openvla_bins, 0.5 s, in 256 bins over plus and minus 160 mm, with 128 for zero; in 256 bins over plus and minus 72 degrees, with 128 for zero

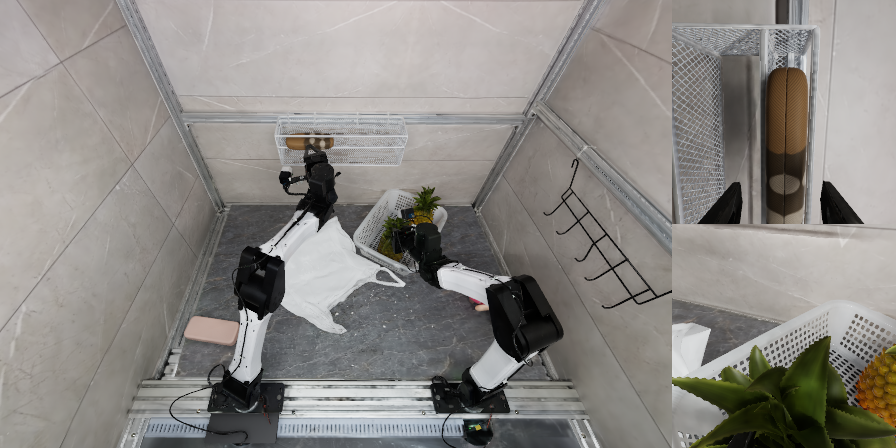R 206 17 936, -31 -46 83, 95 -25 21, 30. L -80 -221 869, -30 -79 53, 0 -56 -83, 49. Camera 897, 1 -65 -76

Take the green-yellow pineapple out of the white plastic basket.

150 85 73 128 132 132 0 130 120 139 128 134 140 45
